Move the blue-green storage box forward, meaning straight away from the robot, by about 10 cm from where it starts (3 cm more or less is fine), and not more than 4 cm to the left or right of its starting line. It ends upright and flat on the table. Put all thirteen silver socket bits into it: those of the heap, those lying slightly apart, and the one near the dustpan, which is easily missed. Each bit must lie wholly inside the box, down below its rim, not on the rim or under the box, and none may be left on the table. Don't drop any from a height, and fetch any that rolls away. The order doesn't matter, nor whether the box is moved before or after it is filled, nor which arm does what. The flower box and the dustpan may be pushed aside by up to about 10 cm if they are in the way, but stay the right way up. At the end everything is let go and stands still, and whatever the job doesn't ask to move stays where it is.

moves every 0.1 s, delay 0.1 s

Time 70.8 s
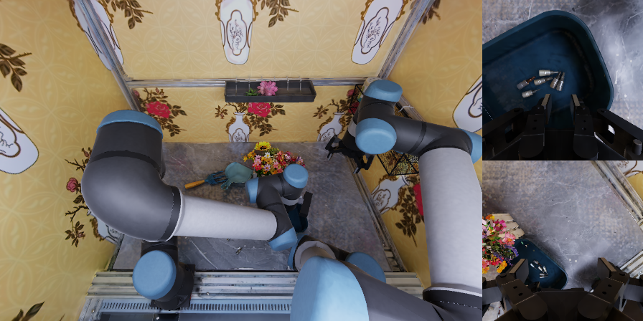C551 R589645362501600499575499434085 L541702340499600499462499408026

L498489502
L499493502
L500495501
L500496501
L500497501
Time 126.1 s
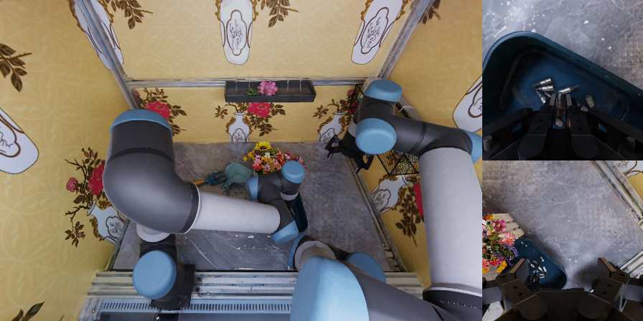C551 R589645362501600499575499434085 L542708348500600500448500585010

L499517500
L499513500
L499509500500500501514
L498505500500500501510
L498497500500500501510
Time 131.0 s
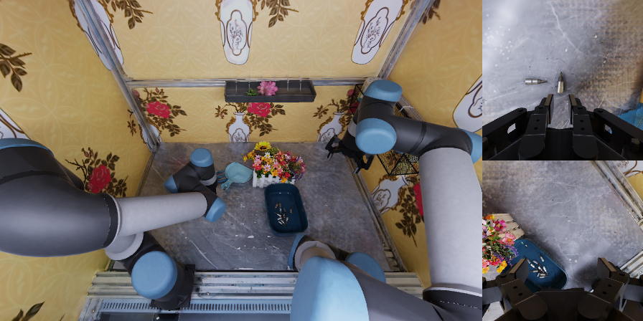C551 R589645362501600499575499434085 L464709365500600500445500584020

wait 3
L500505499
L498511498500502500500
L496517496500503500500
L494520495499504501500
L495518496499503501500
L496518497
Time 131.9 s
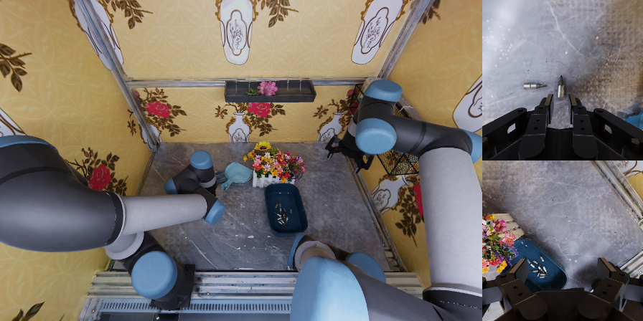C551 R589645362501600499575499434085 L464713364500600500447500585020

L497518498
L498518499
L499516499
L499513500
L499510500
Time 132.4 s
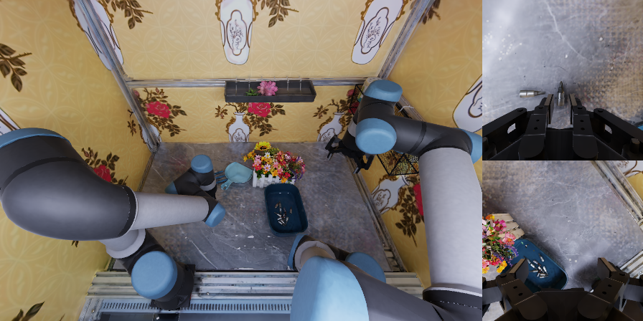C551 R589645362501600499575499434085 L463717364500600500448500585020

L499507500
L499505500
L499503500500500500480
L499502500500500500480
L499500500500500500480
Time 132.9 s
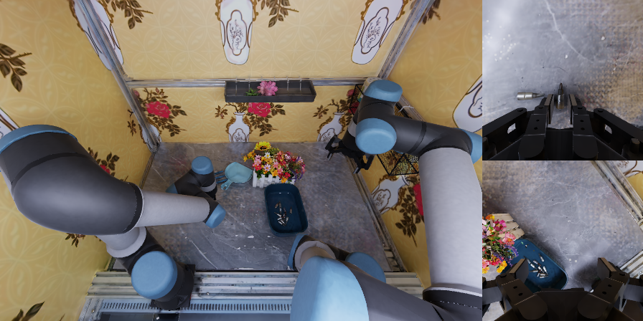C551 R589645362501600499575499434085 L463719364500600500448500585020

L499498500
L499492499500500500490
L500486499500500500490
L500480500500500500490
L501477500
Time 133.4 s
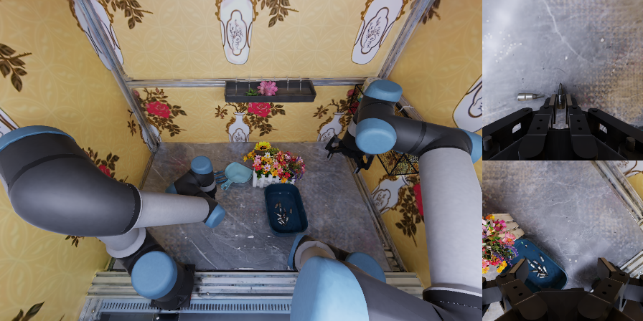C551 R589645362501600499575499434085 L462718364500600500448500585011

L501477501
L501482501
L501487501
L502491501
L502494501
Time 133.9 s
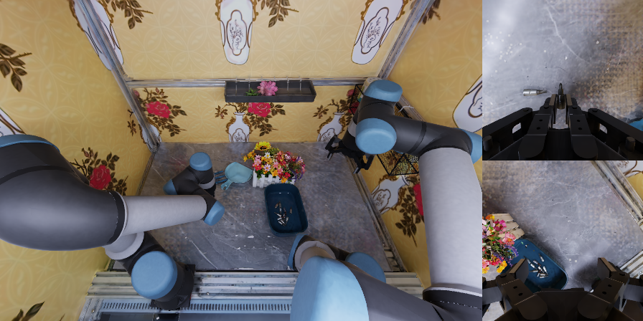C551 R589645362501600499575499434085 L462713363500600500448500585011

L502496501
L501498501
hold
hold
hold
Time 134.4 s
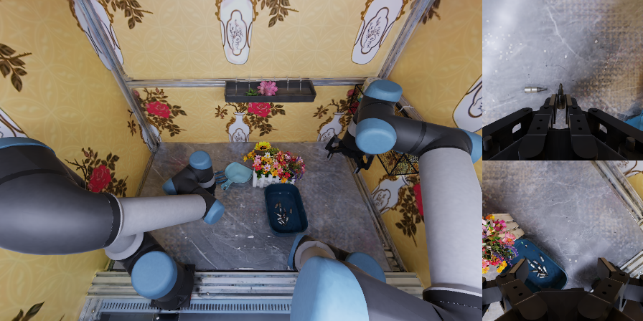C551 R589645362501600499575499434085 L463712364500600500448500585011

hold
L502501500
L508500502500498500490
L516498503500496500490
L528495506500492500490
L540492507500489500490
L552490508500485500490
L563488507500482500490
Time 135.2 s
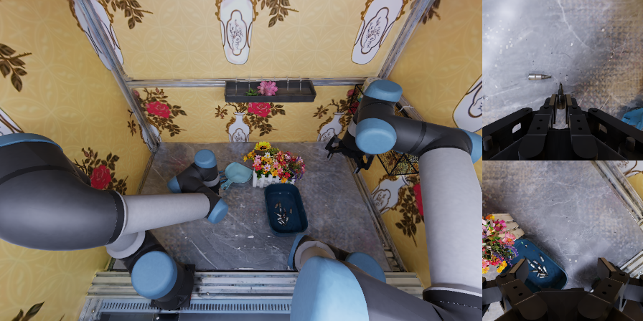C551 R589645362501600499575499434085 L469711365500600500443500582011

L573486505500480500490
L581485502499478500490
L588483497499476501490
L594483492499475501490
L597482486500474501490
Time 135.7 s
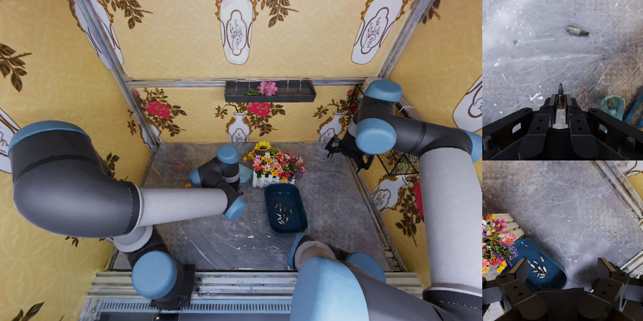C551 R589645362501600499575499434085 L491706367500600500427500569011

L599482480500473500490
L598482474500473500490
L596483470500474500490
L592484466500475500490
L586485463500476501490
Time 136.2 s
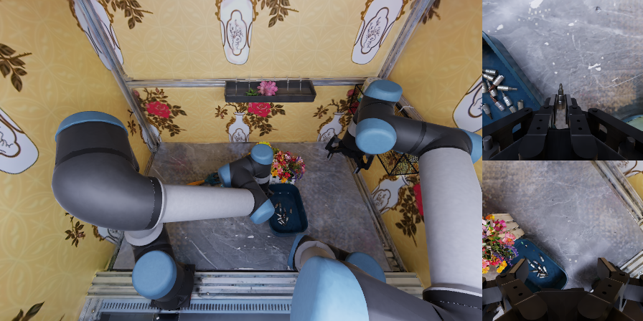C551 R589645362501600499575499434085 L520701361500600500411500546011

L578487462500478501490
L568488463500480501490
L557490466500483501490
L546492471500487500490
L533495478500490500490
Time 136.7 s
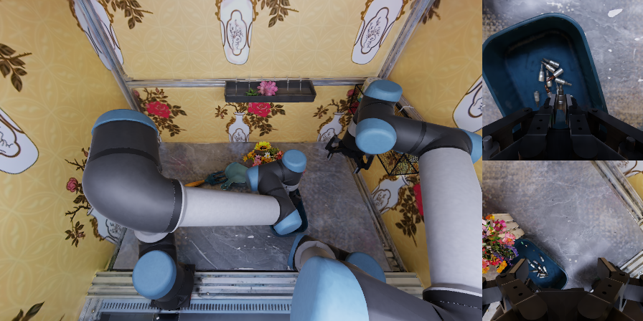C551 R589645362501600499575499434085 L543696350500600500403500526010

L521497486500494500490
L511499492500497500490
L505500496
L502501498
hold
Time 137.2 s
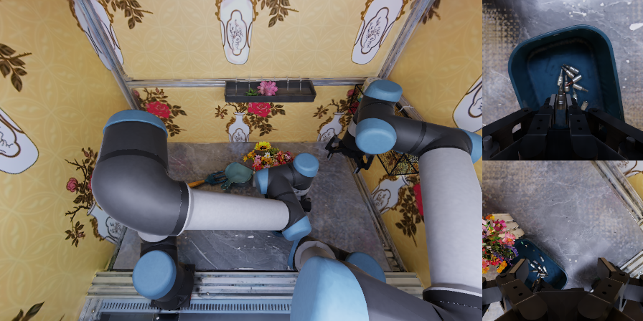C551 R589645362501600499575499434085 L549695346500600500402500520010

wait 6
L500505500
L500511500
L500517500
L499522500
L499524500
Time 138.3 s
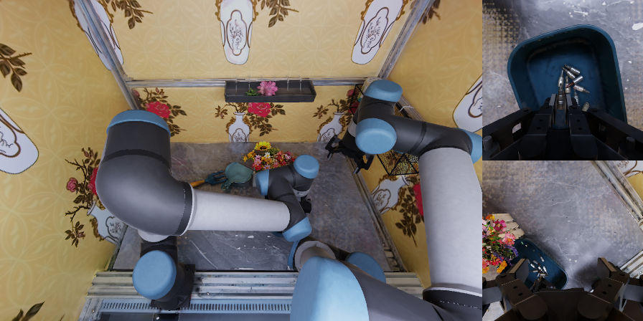C551 R589645362501600499575499434085 L550697346500600500402500520010

L499524500
L499524500
L499524500
L499525500
L498526500
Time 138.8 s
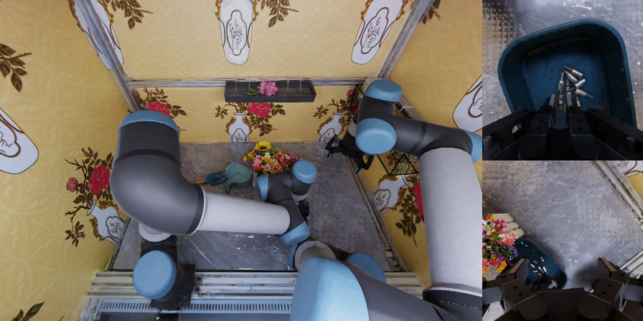C551 R589645362501600499575499434085 L550704346500600500402500520011

L498526500
L498524500
L498520500
L498515500
L498510500500500501515
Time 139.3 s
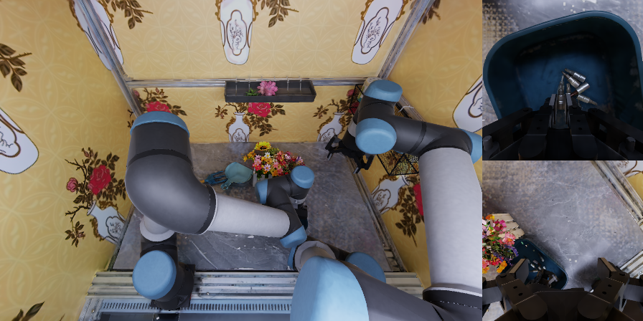C551 R589645362501600499575499434085 L550711346500600500402500520011

L498506500500500501515
L499498500500500500515
L499490500500500500515
L499484500500500500506
L500480500
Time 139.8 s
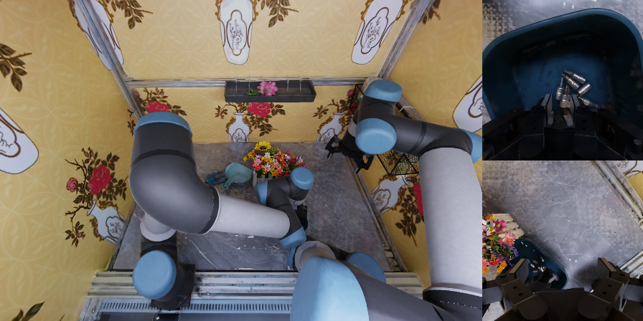C551 R589645362501600499575499434085 L549712346500600500402500520025

L499477500500494500500
L498475501500488500500
L497474501500483500500
L496474501500480499500
L495474501500478499500
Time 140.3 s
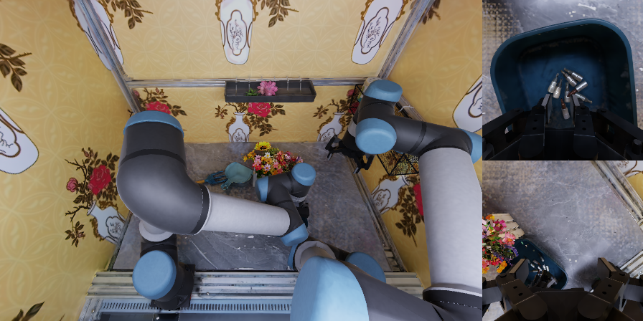C551 R589645362501600499575499434085 L549706346499600500401499512025

L493474501500477499500
L495479501500482499500
L496485501500488499500
L498490501500493499500
L499494501500497499500
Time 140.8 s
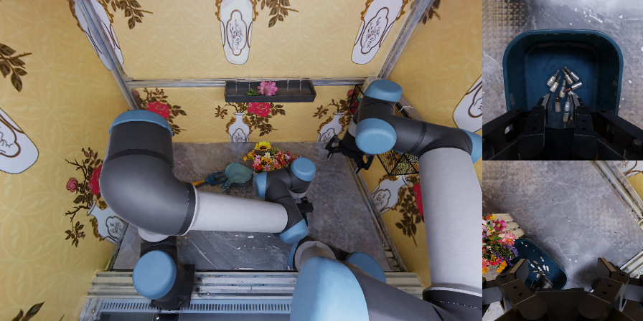C551 R589645362501600499575499434085 L547700346499600500400499492025

L499495501
L500496501
L500497501
hold
hold
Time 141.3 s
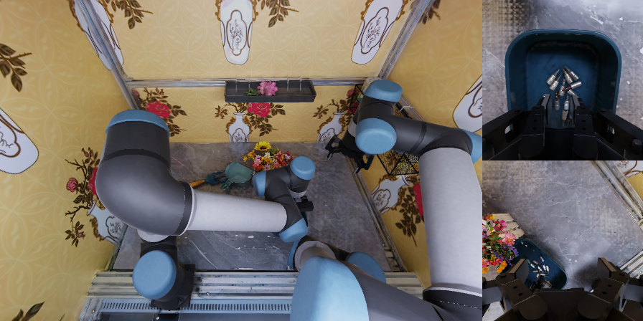C551 R589645362501600499575499434085 L547699346500600500400500490025

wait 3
L489501505500498501500
L459503518500492501500
L415506533500484501500
L367512542500476500500
L382511536500479500500
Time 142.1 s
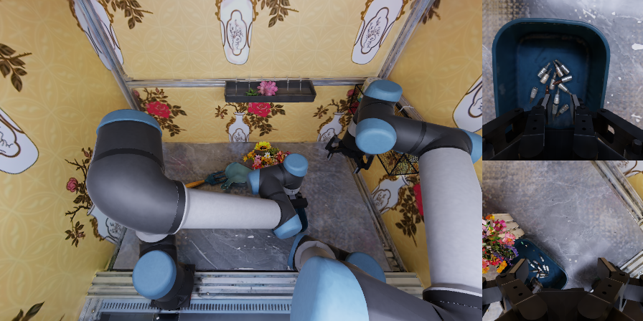C551 R589645362501600499575499434085 L539699350500600500401500485025

L354516530500474500500
L390514518500480500500
L368519509500476500500
L400516503500482500500
L385520494500479500500
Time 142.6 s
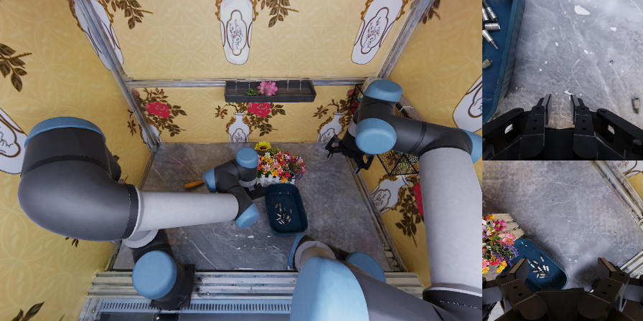C551 R589645362501600499575499434085 L501703359500600500408500462025

L386522486500478501500
L400520483500481501500
L426516485500485501500
L454511489500491500500
L475507493500495500500
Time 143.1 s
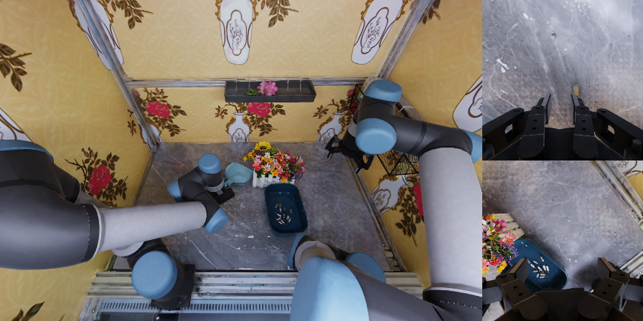C551 R589645362501600499575499434085 L471708356500600500417500444025

L487504496
L493503498
L496502498
L498502499
hold
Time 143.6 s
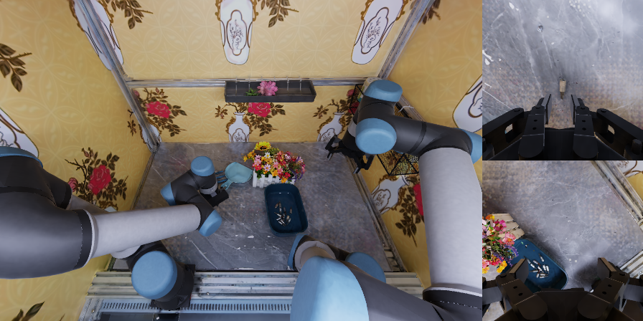C551 R589645362501600499575499434085 L466709355500600500419500442025

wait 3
L502506498
L503511497500502500500
L504516495
L504519494500503500500
L503517495
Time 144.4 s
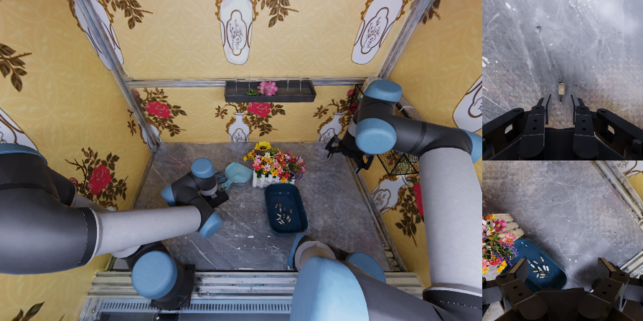C551 R589645362501600499575499434085 L466711355500600500418500442025

L502517496
L501517498
L501517499
L501515499
L501512499
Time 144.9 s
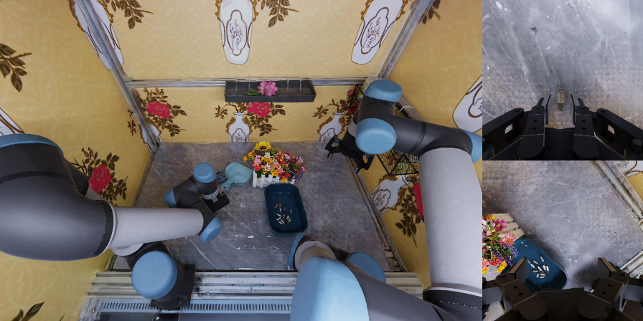C551 R589645362501600499575499434085 L467717353500600500417500444025

L500509499
L500506499
L500504500
L500502500500500500475
L500501500500500500475
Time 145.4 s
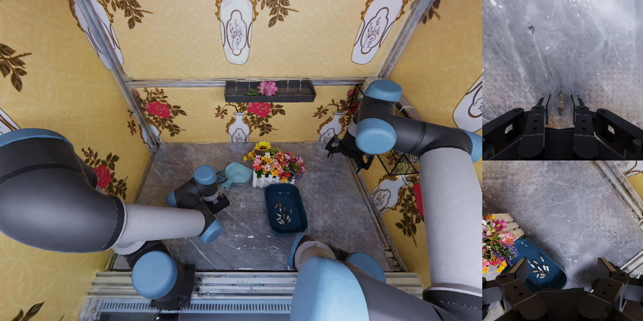C551 R589645362501600499575499434085 L467719353500600500417500444025

L500499500500500500475
L500498500500500500476
L500492500500500500490
L500486500500500500490
L501480500500500500490
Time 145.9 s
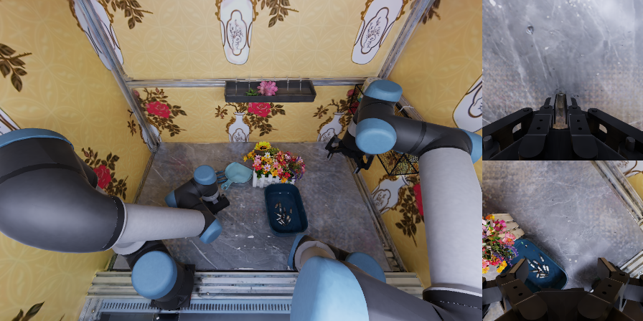C551 R589645362501600499575499434085 L467719353500600500417500444010

L501477501
L501477501
L501482501
L502487501
L502492501
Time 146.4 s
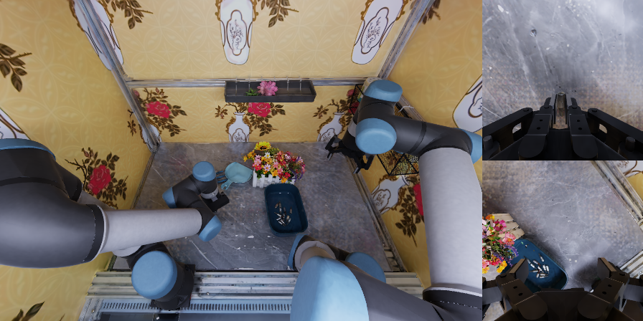C551 R589645362501600499575499434085 L467714353500600500417500444010

L502495501
L502497501
L501497501
L501498501
L501498501
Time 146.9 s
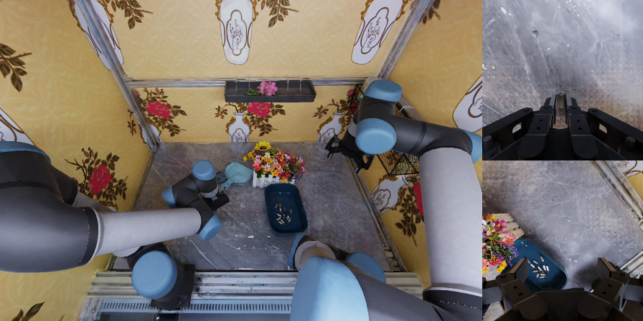C551 R589645362501600499575499434085 L467712353500600500417500444010

hold
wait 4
L509499501
L536492505
L576484507
L620474503
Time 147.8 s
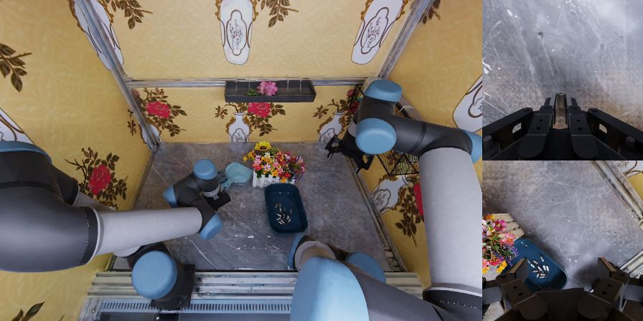C551 R589645362501600499575499434085 L470711354500600500417500444010

L606478500
L633473487
L600481486
L621477471
L631476457
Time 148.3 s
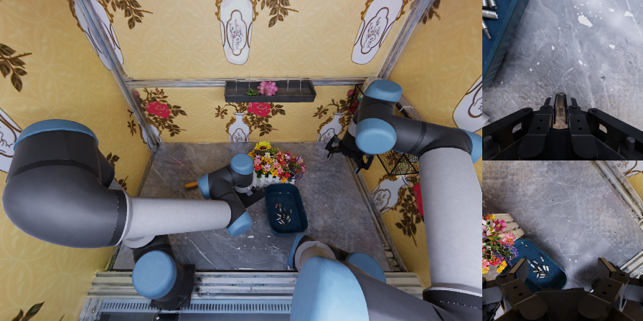C551 R589645362501600499575499434085 L504704353500600500417500444010

L607481461
L604482454
L581487459
L557491469
L536495479
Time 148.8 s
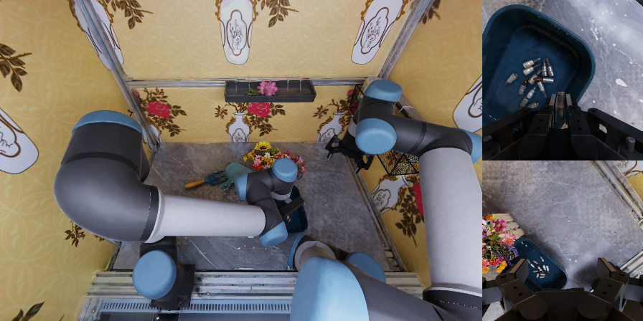C551 R589645362501600499575499434085 L536698342500600500417500444010

L519498488
L509500494
L504501498
hold
hold
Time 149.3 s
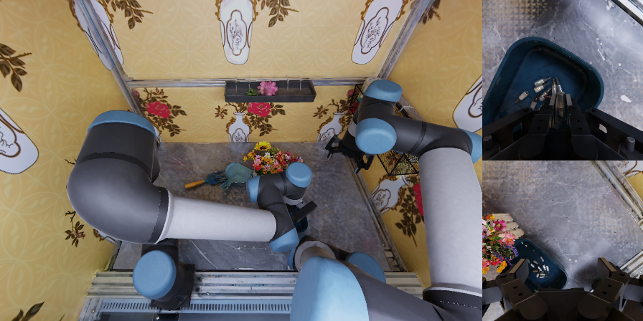C551 R589645362501600499575499434085 L543697338500600500417500444010

L499501501
L498501501
L498500501
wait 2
L499506500
L499512500
L500517500
L500522500
L500524500
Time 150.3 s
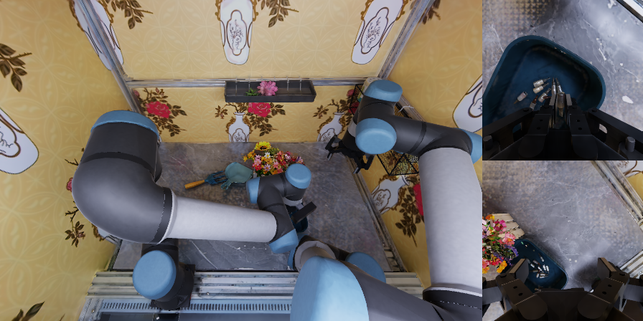C551 R589645362501600499575499434085 L543698338500600500417500444010

L500520500
L500521500
L500521500
L500523500
L500524500
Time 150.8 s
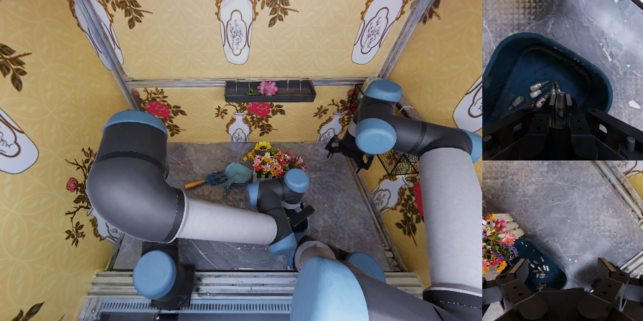C551 R589645362501600499575499434085 L543705338500600500417500444010

L500525500
L500521499
L500517499
L500513499
L500508499500500500514
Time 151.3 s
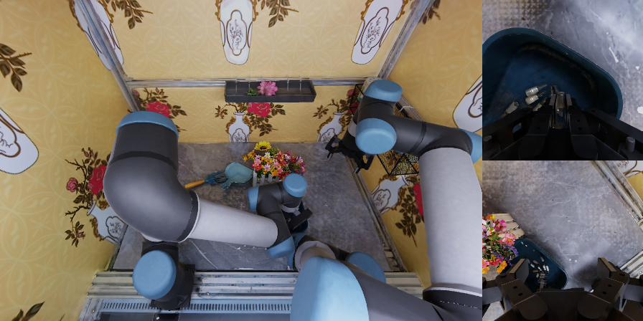C551 R589645362501600499575499434085 L543712338500600500417500444010

L500505499500500500508
L500497499500500500508
L500490499500500500508
L500484500
L501481500
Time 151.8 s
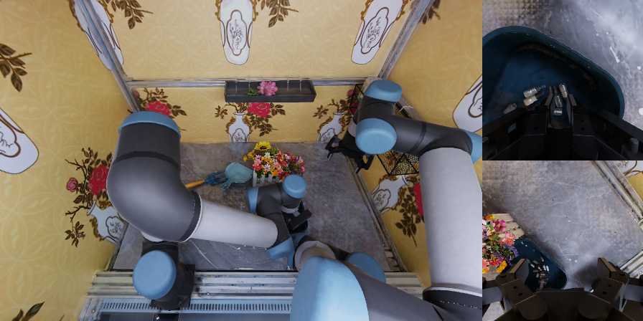C551 R589645362501600499575499434085 L542712338500600500417500444018

L501478500500500500530
L502476500500500500530
L502476500500500500530
L502475500500500500529
L502475500500500500514
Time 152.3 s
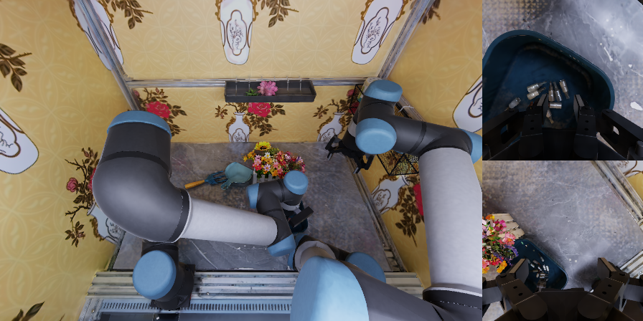C551 R589645362501600499575499434085 L542707338500600500417500444041

L502476500
L502481500
L502486500
L502491500
L502494500
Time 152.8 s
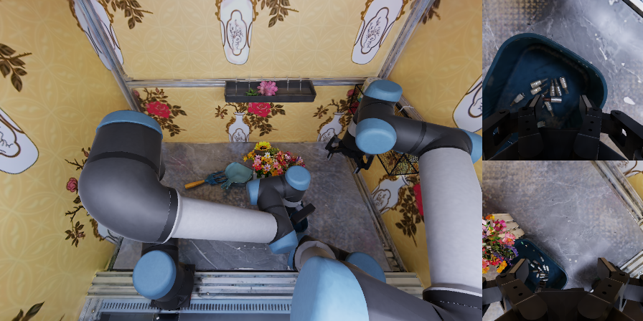C551 R589645362501600499575499434085 L542701338499600500417499444048

L502496500
L501498500
hold
hold
hold
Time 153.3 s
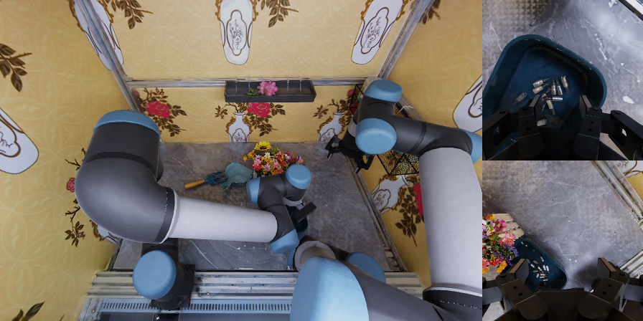C551 R589645362501600499575499434085 L543699338500600500417500444048

hold
hold
hold
L499502499
L499502499
L499502499
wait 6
L500492507
L499473522
L496447541
L490422558
L483409564
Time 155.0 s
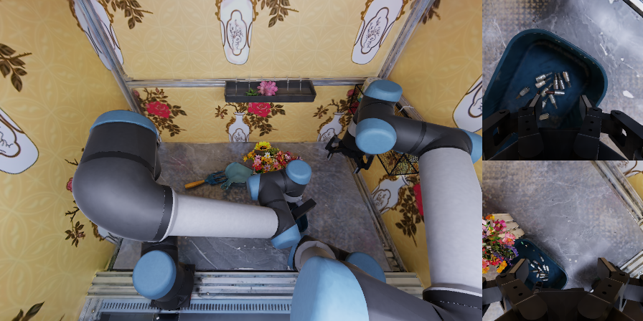C551 R589645362501600499575499434085 L542695342499600500417499444048

L481417557
L484437541
L489459526
L494476514
L497487507
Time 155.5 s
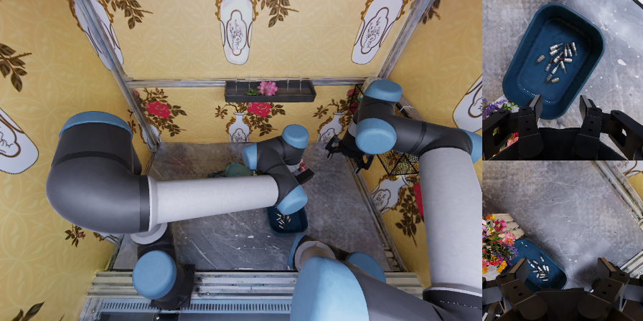C551 R589645362501600499575499434085 L538675356499600500417499444048

L499492504
L499494502
L500495502
L500497501
hold
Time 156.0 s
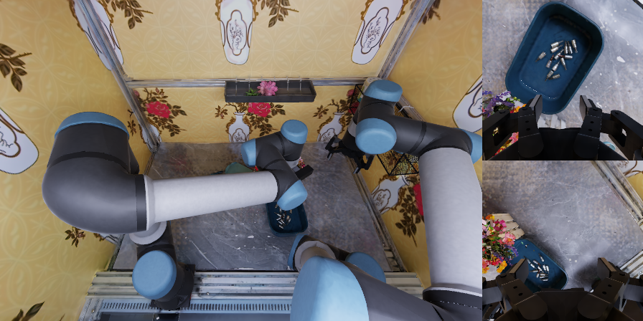C551 R589645362501600499575499434085 L537673358499600500417499444048

hold
hold
hold
hold
hold
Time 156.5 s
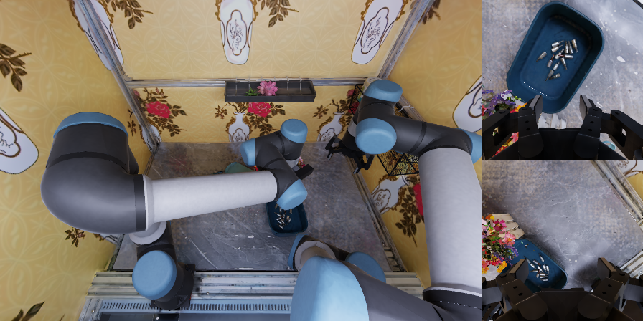C551 R589645362501600499575499434085 L537672358500600500417500444048

hold
hold
hold
hold
hold
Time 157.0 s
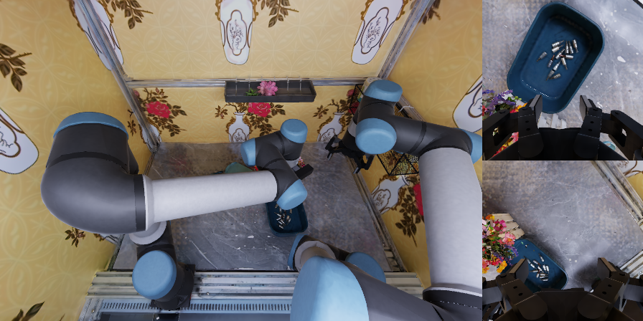C551 R589645362501600499575499434085 L537672358500600500417500444048

hold
hold
hold
hold
hold
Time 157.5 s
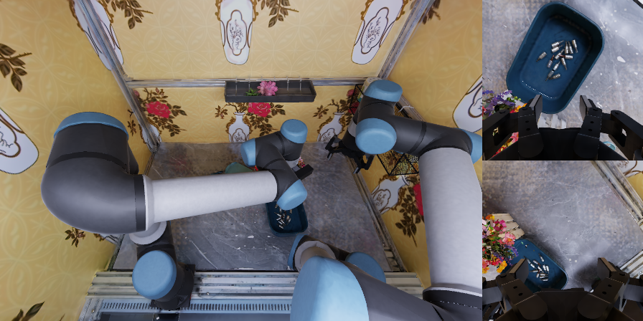C551 R589645362501600499575499434085 L537672358500600500417500444048

done
